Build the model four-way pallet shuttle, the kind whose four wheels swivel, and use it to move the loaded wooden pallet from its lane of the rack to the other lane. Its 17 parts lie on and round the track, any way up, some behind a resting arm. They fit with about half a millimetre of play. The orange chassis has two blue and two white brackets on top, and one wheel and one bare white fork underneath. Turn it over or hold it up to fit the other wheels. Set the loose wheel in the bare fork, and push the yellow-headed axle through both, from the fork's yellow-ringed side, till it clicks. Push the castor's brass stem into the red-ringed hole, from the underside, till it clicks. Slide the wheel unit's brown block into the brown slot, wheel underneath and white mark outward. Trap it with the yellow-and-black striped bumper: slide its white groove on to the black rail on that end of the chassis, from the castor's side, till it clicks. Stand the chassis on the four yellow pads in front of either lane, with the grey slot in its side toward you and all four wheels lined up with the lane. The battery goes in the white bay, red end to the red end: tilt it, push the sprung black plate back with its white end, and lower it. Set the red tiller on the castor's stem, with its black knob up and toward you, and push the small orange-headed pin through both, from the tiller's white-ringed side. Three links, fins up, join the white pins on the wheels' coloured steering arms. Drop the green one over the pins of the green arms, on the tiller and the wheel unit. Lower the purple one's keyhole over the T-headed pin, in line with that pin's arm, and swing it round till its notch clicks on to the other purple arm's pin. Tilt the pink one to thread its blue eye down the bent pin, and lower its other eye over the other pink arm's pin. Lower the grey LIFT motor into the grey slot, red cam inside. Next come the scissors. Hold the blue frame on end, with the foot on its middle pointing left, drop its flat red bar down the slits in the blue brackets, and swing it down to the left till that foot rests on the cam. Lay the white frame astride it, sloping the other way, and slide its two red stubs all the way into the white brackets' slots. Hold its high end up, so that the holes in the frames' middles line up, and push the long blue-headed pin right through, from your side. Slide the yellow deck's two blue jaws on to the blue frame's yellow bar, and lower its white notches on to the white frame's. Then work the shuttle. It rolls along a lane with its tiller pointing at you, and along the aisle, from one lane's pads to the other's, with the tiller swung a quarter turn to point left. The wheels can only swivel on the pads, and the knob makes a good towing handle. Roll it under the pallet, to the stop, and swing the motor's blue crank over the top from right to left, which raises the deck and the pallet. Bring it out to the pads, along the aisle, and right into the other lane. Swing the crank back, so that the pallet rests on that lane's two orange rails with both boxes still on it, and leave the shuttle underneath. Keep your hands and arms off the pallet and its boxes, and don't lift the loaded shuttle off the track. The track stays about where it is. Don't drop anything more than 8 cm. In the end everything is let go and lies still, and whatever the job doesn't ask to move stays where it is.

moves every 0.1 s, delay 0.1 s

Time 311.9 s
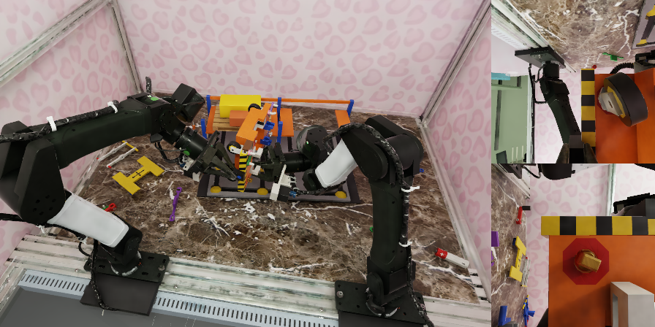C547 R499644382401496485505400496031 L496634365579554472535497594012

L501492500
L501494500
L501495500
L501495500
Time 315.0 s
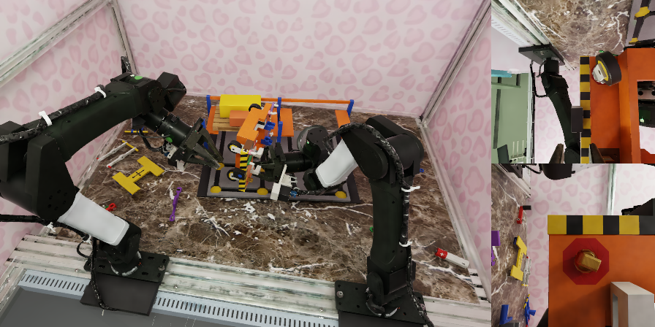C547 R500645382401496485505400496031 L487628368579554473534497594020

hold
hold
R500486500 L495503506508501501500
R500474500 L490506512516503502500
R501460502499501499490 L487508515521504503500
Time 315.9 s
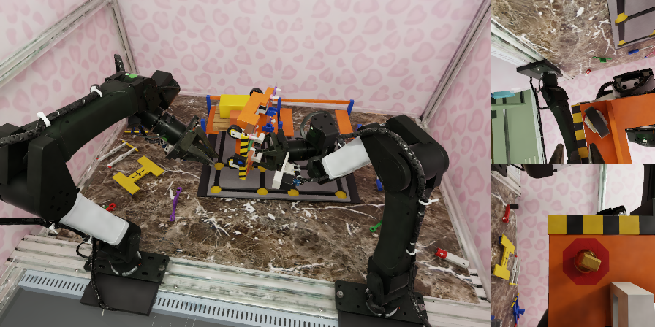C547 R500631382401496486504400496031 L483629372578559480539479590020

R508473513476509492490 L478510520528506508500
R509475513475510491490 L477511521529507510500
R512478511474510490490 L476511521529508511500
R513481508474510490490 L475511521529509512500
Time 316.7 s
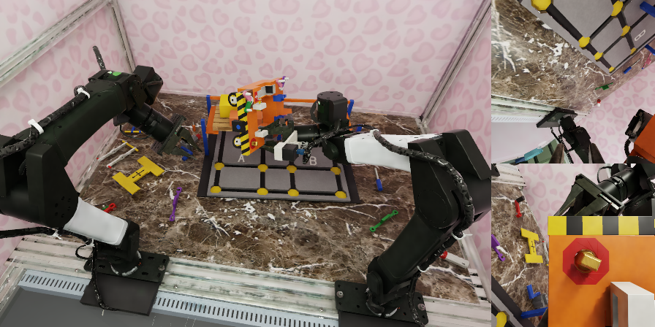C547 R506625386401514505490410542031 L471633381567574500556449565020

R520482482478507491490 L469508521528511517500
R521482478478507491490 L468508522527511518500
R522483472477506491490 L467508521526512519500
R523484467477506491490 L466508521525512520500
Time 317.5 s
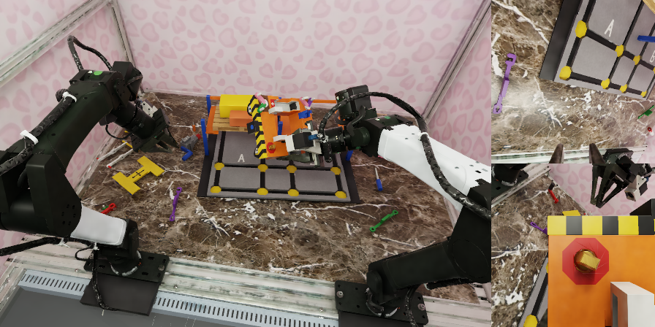C547 R520625373411544513484442580031 L455635389548585521581448527020

R524493461478506491490 L461505516520513525500
R523498467478507490490 L460505515518514526500
R521507484480508490490 L459505514517514527500
R520515499481509489490 L459504513516513528500
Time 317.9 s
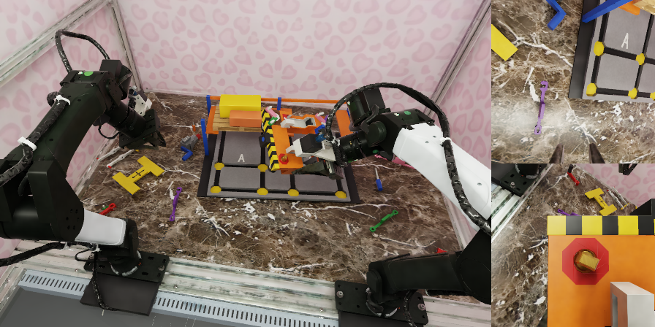C547 R529627364420558511485463592031 L446635392535589529592461508020

R513509503486506493490 L468503511513510522500
R510512511489505494490 L470502509511508520500
R509511516492505495490 L471502509509508519500
R509514522493506495490 L469502509509507520500
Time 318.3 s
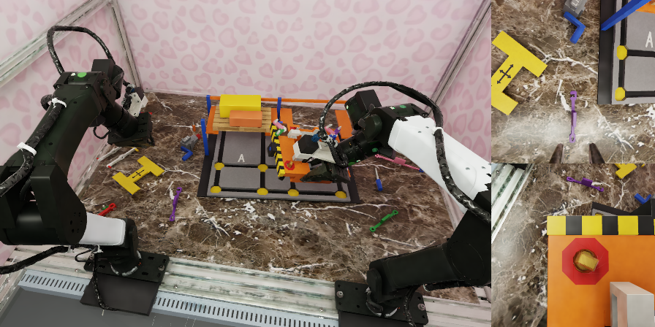C547 R535636367430571508490479597031 L439635393524591535597477495020

R505506517495504498490 L475502509508505517500
R506507518496504498490 L477501508507505515500
R506508522497504498490 L478500508507504515500
R509514527496505497490 L476500508507504515500
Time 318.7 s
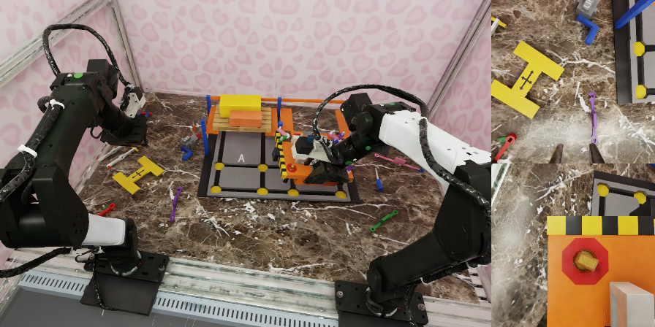C547 R539645372438578506494488599031 L434636393517592536598487487020

R505508521497504499490 L480500507506502513500
R507510520497504498490 L483500507505501510500
R508511520497504497490 L487501507505500508500
R510518523496504496490 L488501507504499507500
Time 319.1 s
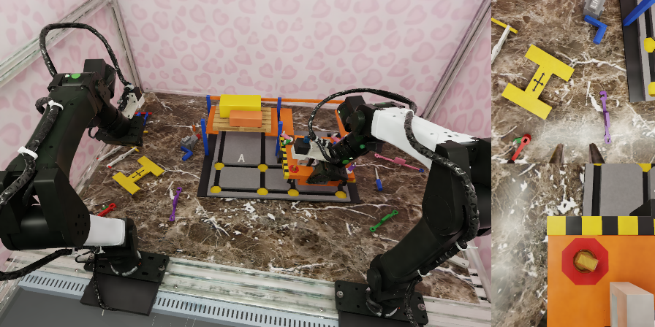C547 R543653378445583505498493600031 L432635393513592538598494482020

R507512518497503498490 L489501507504498506500
R507514515497503498490 L489501507504498506500
R507513513497503499490 L491500506504498505500
R507516513497504499490 L494499505503499503500
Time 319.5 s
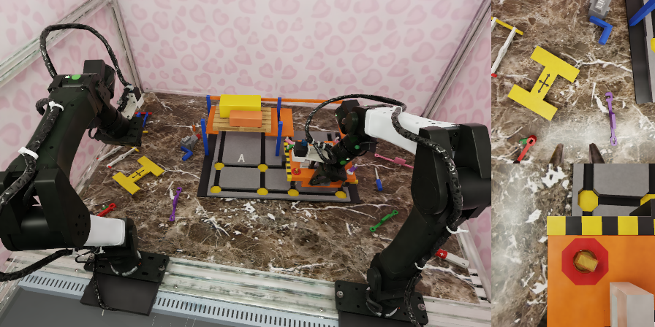C547 R547661383452588503501497600031 L430636394510592539598497482020

R505512510497503500490 L497499504
R501510506498502501490 L499500502
R497508502498501503490
R496509499498501504490
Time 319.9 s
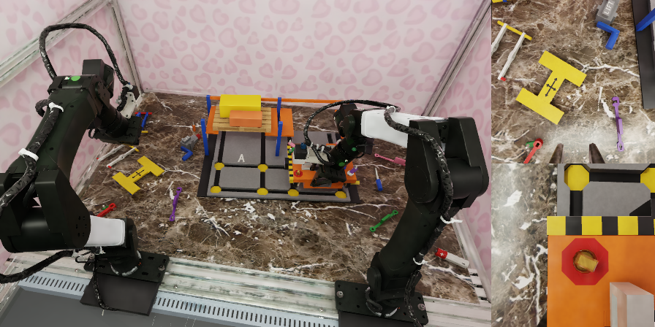C547 R550668387456590504504497600031 L429635395507591542599500483020

R496511495497500504490
R496509493496500504490
R496507494496500505490
R495506495496500505490
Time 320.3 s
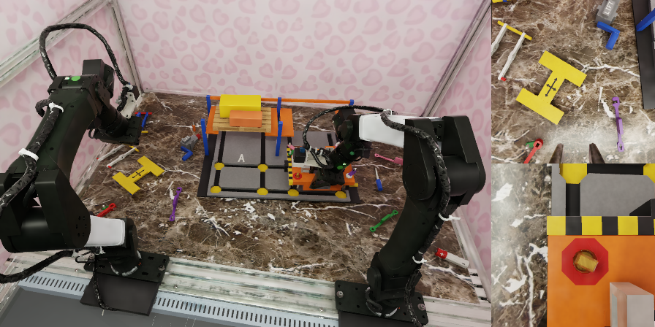C547 R550671388457590505504496600031 L429636395507591542599500483020

R495506494496500505490
R495507493496500505490
R495504493496500505490
R495501493496500505490
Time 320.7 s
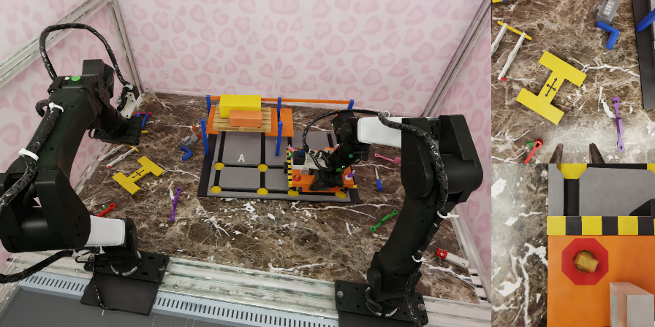C547 R550674388457590505504496600031 L429636395507591542599500483020

R495499494496500505490
R495498493496500505490
R495498492496500505490
R495498492495500505490
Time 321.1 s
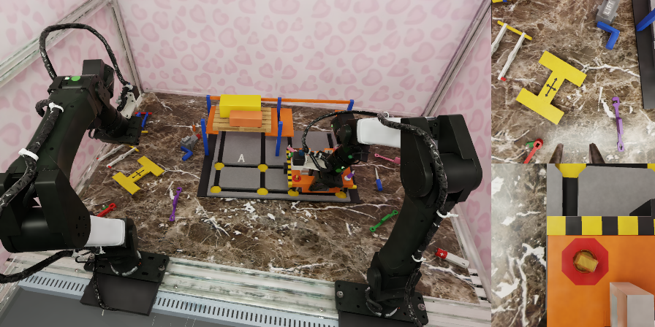C547 R550675388457590506504496600031 L429636395507591542599500483020

R495498492495500505490
R495498492496500504490
R495497493497500504490
R496497496498500503490
R498498497
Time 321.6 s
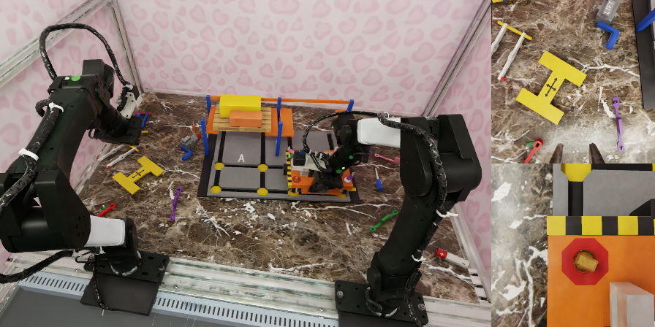C547 R549675387454589503504499600031 L429636395507591542599500483020

R499499498
hold
hold
hold
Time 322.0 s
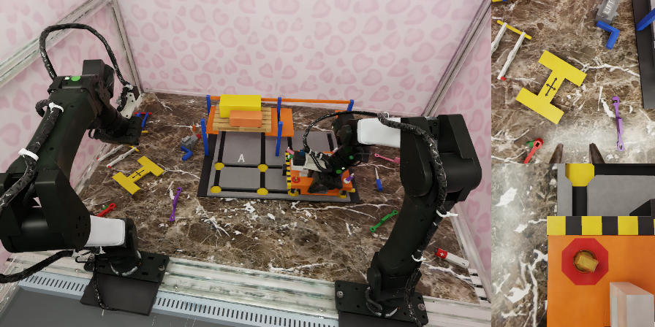C547 R548674386453588502505500600031 L429636395507591541599500483020

R501501501
R501503502
R501505502
R501506502
R501508502
R500509503
R500510504
R500509505
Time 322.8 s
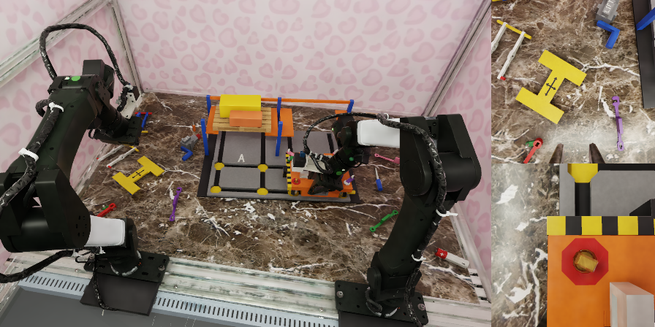C547 R549676386453588501505501600031 L429636395507591541599500483020

R500507505
R500505505
R500504504
R500504504
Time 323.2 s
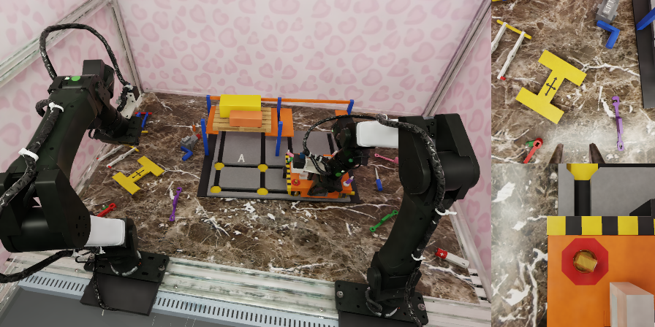C547 R549677386453588501505501600031 L429636395507591541599500483020

R500504504
R500503503
R500502502
hold
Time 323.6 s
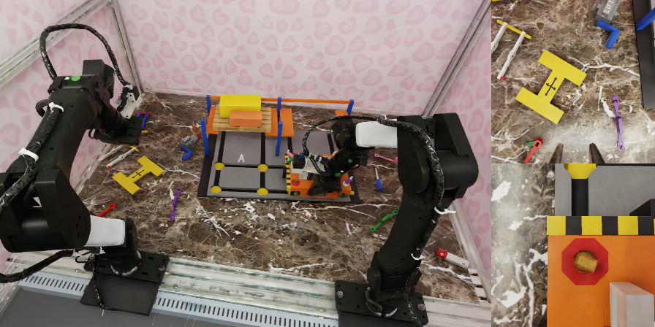C547 R549678387453588502505500600031 L429636395507591541599500483020

hold
hold
hold
R501500499500500500514
R501500499500500500513
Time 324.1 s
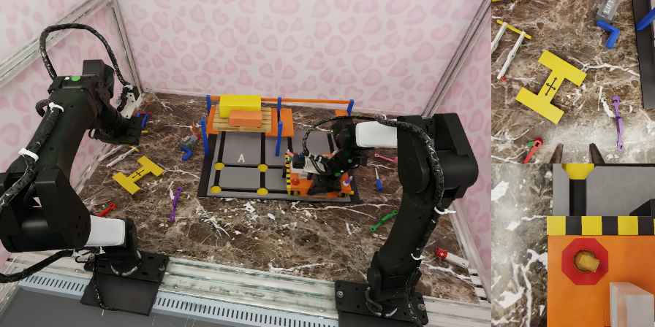C547 R549678387453588503505500600031 L429636395507591541599500483020

R501500500500500500512
R501501497
R501501496
R501501496
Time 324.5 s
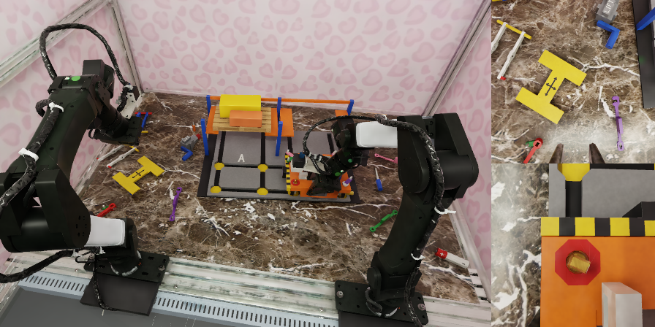C547 R548677388452588504505498600041 L429636395507591541599500483020

R506492496
R511484496
R516473496
R518463499
R512469498
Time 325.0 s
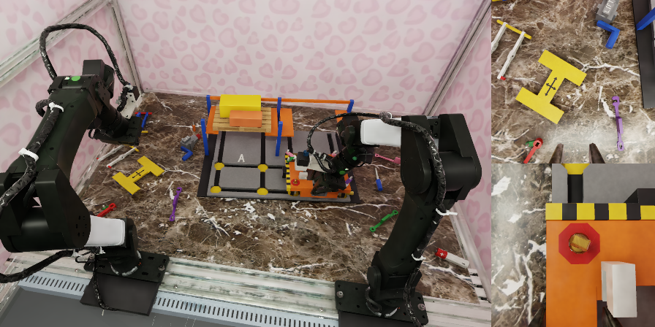C547 R552674388452588503506499600041 L429636395507591541599500483020

R506481495
R502492492
R501496494
R500496496
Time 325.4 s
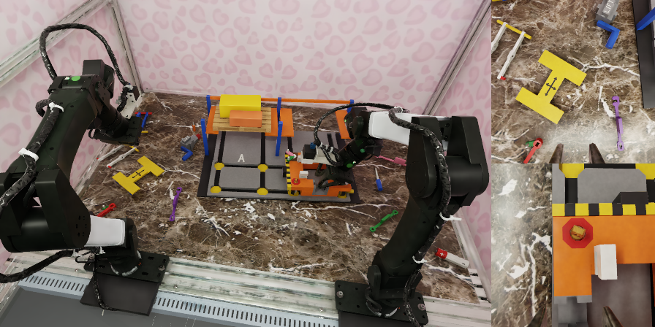C547 R554669388452588504505499600041 L429636395507591541599500483020

R500496498
R500496499
R500496501
R500497501
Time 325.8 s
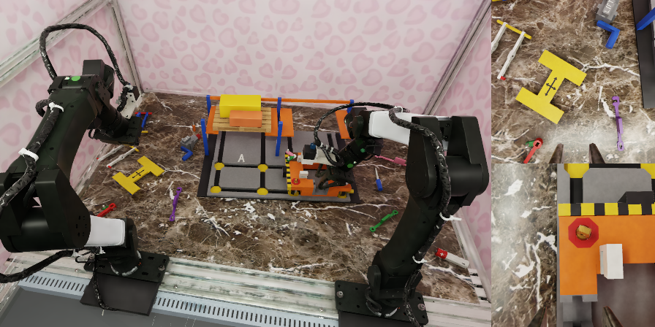C547 R554669387452588502505500600041 L429636395507591541599500483020

R500498501
hold
hold
hold
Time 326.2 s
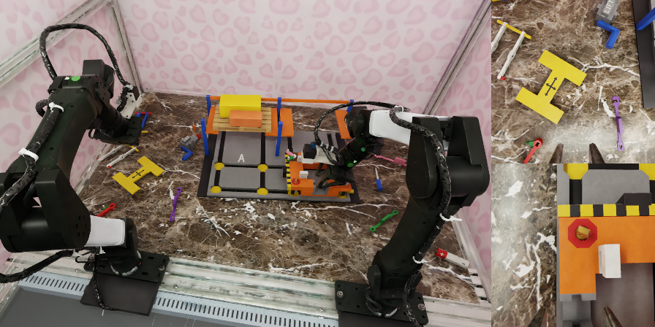C547 R554668387452588502505500600041 L429636395507591541599500483020

hold
R503492492 L499500500
R506485483 L499501500
R508479474
R510480467
R512489465493503499500
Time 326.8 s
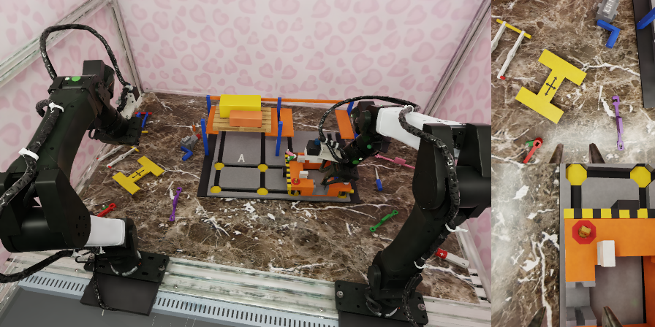C547 R556661384452588507505495600041 L429636395507591541599500483020

R513496466490507499500
R516506476488514498500
R519512483486519497500
R522515490486523496500
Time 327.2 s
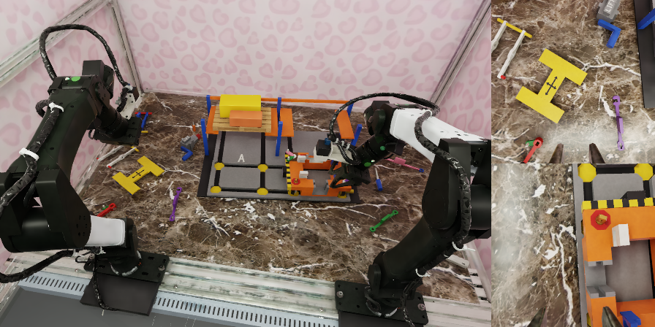C547 R560656378453588508512498599041 L429636395507591541599500484020

R524517492485526495500
R526517492486527494500
R526517493486527494500
R526516494487527494500
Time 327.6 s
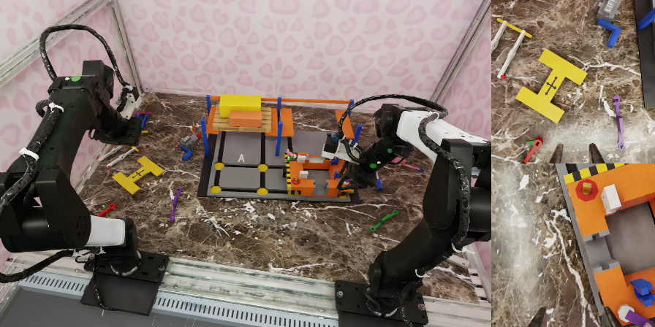C547 R566658377457590509535508593041 L429636395507591541599500483020

R526516494488528494500
R526516493488528494500
R526515494489528494500
R526514495489528494500
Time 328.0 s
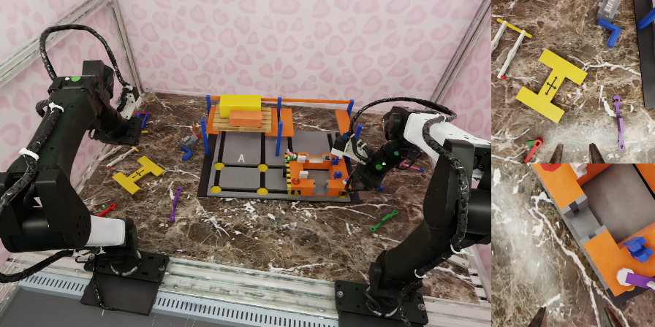C547 R573659376462592510558515580041 L429636395507591541599500483020

R526515494490528494500
R527515493490528494500
R527515493490528494500
R527514493491528494500
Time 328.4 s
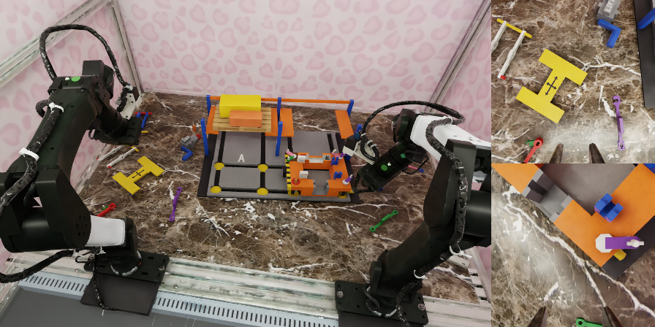C547 R579661375468594512577519560041 L428636395507591541599500483020

R526514493491528494500
R526514492491529494500
R526513492492529494500
R526513491492529494500
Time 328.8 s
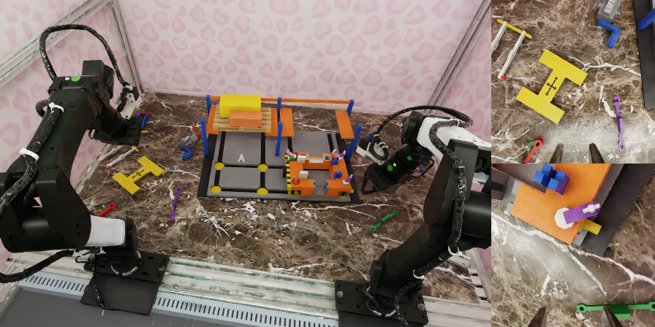C547 R586662373474596512591520536041 L428636395507591541599500483020

R526512490492529494500
R526512490493529494500
R526512490493529494500
R526512489493529494500
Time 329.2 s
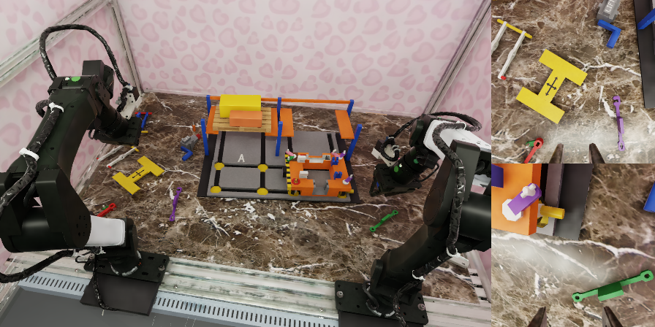C547 R592663371480597513598519509042 L428636395507591541599500483020

R526512489493529494500
R526512488494529494500
R525512488494529494500
R525511488494529494500
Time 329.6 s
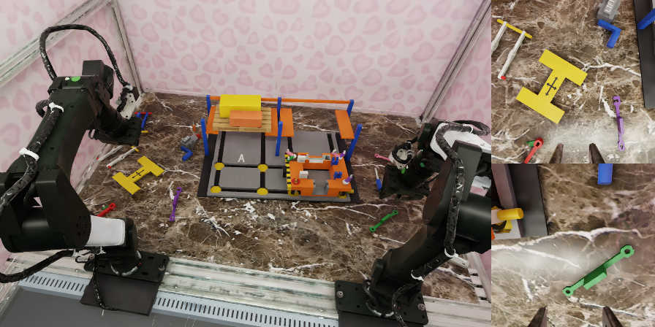C547 R598665368486598512597516481042 L428636395507591541599500483020

R525511488494529494500
R525511486494529493500
R525511485494529493500
R524511485495529493500
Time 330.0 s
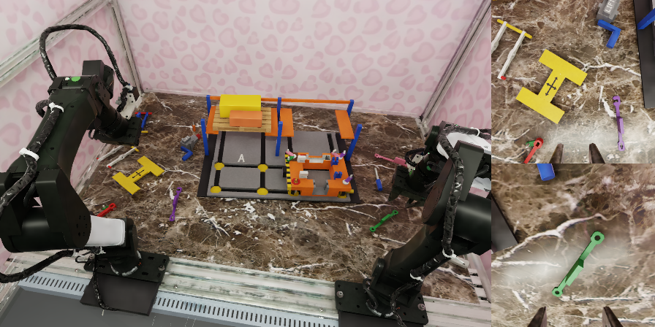C547 R604666365492599510589512455042 L429636395507591541599500483020

R524510485495529493500
R524510484496529493500
R524509484496529493500
R524509483496529493500
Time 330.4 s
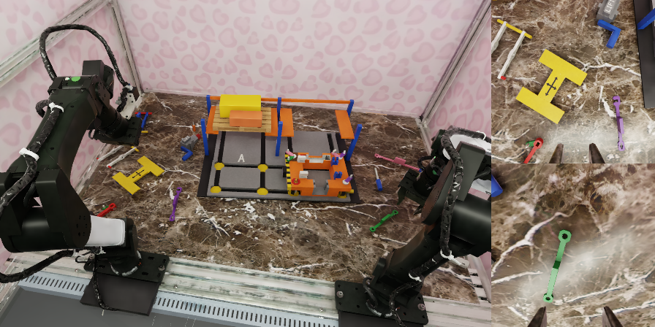C547 R609666362497600509574508433042 L429636395507591541599500483020

R524509483496529493500
R523509482496529492500
R522509482496529492500
R522508481496529492500
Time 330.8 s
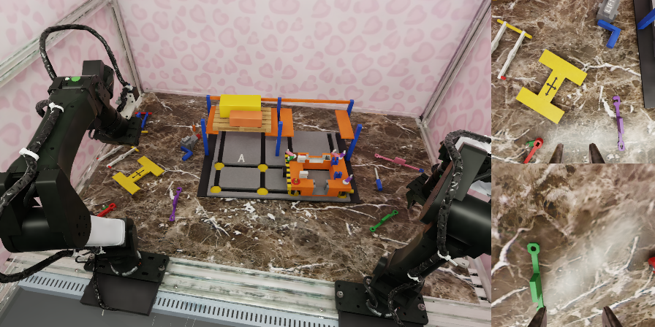C547 R614667358502600507553505415042 L429636395507591541599500483020

R523508481496530492500
R522508480496530492500
R521508479496530491500
R521508479496529491500
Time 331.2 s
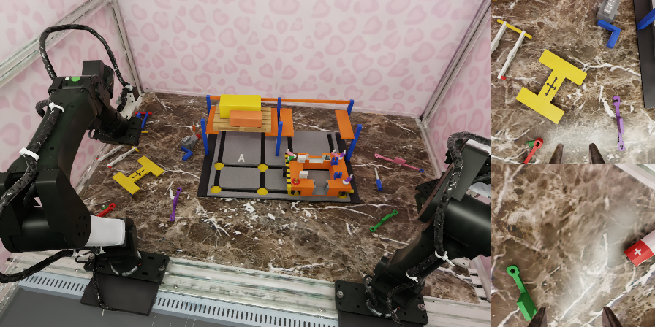C547 R619668354507600504528501404042 L429636395507591541599500483020

R521507478496529491500
R521506478496529491500
R520506477496530491500
R519506476496530490500
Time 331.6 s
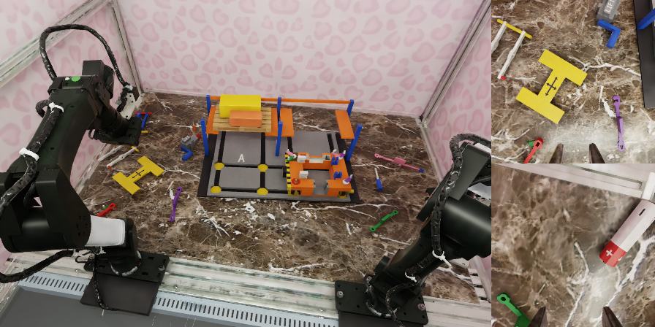C547 R623668349511599500501500400042 L429636395507591541599500483020

R518506476496529490500
R515506481496521491500
R514506482497519492500
R513506483497518492500
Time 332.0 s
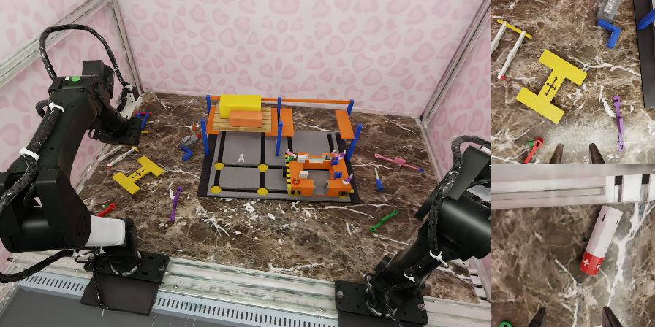C547 R626668345515599496477499403042 L429636395507591541599500483020

R513505482496518492500
R512505484496515493500
R512505485496514493500
R511505484496514493500
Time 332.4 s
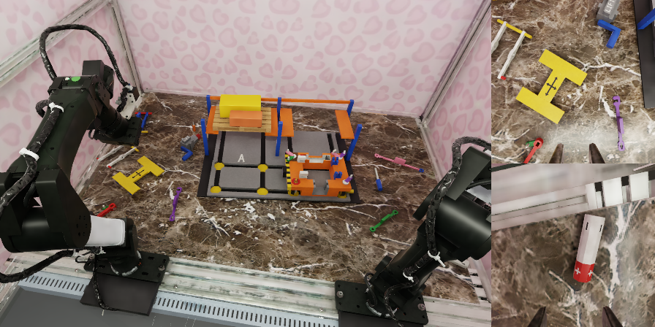C547 R628668342517598494464501407042 L429636395507591541599500483020

R511505483495514493500
R510505484495513493500
R509505487495509494500
R507505489495506495500
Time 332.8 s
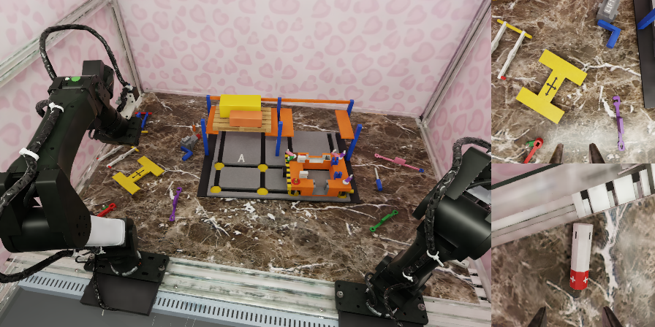C547 R629668340518598492454501411042 L429636395507591541599500483020

R507506490495504495500
R506506490495504495500
R506506490495503496500
R505504492496503496500
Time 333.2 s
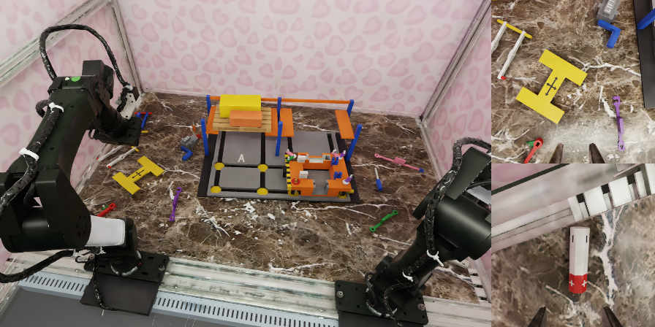C547 R630669339519598490451501413042 L429636395507591541599500483020

R505502495497502497500
R503501497
R501501498
hold
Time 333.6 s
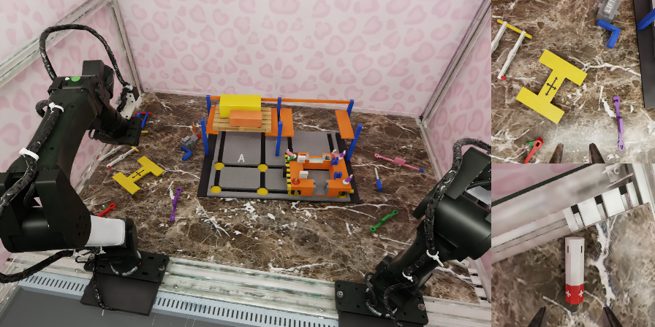C547 R631669338523597487449501414042 L429636395507591541599500483020

hold
R499502500
hold
hold
hold
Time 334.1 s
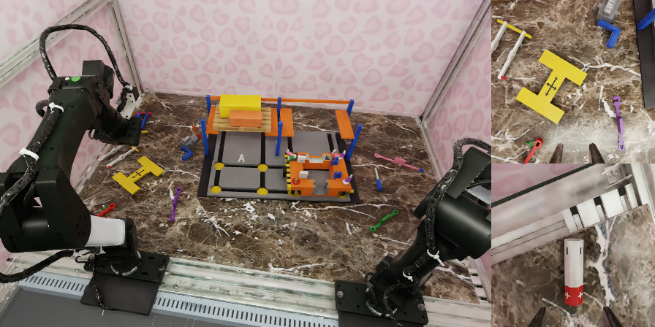C547 R631670338523596487449500414042 L429636395507591541599500483020

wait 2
R502510499
R505519497
R505519498
R506517500
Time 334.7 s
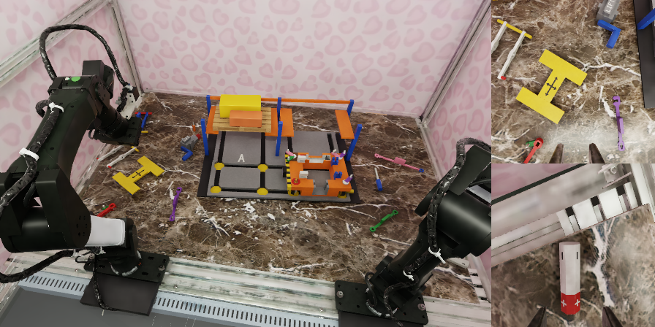C547 R631674336521597485448498415042 L429636395507591541599500483020

R508513503503498498500
R507513503502498499500
R506510503
R505508504502498499500
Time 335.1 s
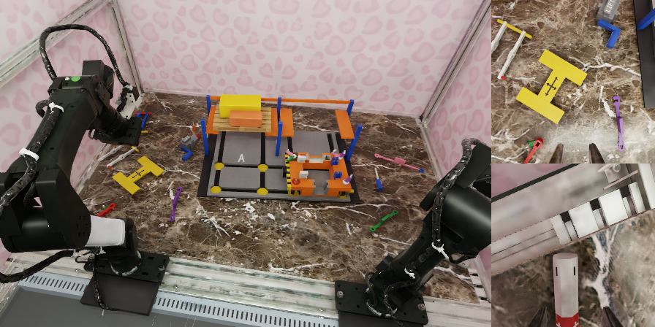C547 R633678335521597485448498415042 L429636395507591541599500483020

R505507503502498499500
R504508502
R503507503
R502507503
